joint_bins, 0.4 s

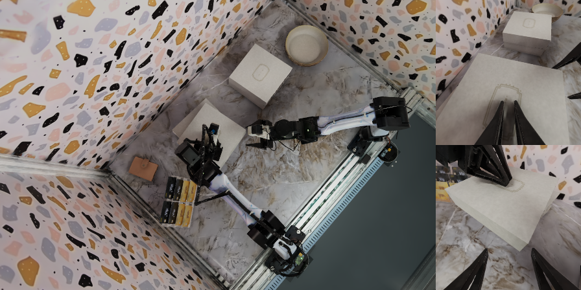R joints 42 110 63 16 3 2, 397 40 104, 68 53 -51, 62 -79 0, 69. L joints -5 127 110 -45 44 53, 504 137 147, 27 -72 -63, -94 -34 -1, 16. Camera 367 282 1164, 10 -13 -99, -79 -62 0

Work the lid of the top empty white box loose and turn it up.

128 128 129 128 108 128 190 128 128 129 127 128 128 43
